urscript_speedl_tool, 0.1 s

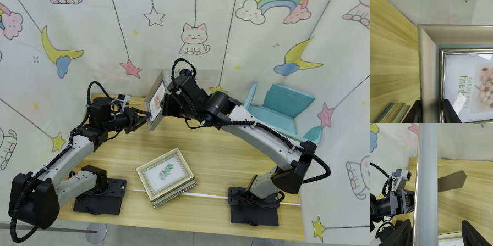R -43 641 399, -47 71 53, 87 46 17, 63. L -144 769 423, 84 37 40, 36 -93 11, 27. Camera 955, 0 89 46, 100 -1 0

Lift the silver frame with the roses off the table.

speedl(in_tool([-0.007, 0.002, -0.124, -0.01, 0.04, 0.03]), a=5) # right
rq_move(66) # right
speedl(in_tool([0.000, 0.000, 0.000, 0.01, 0.03, -0.04]), a=5) # left
rq_move(255) # left
